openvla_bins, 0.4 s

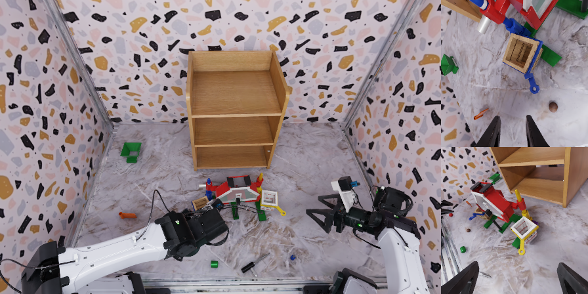R 294 179 765, -75 -17 64, 66 -28 70, 86. L -95 226 767, -11 1 99, 63 78 6, 26. Camera 883, 2 -64 -77

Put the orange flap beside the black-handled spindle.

128 128 128 128 128 128 244 48 148 102 73 87 186 70
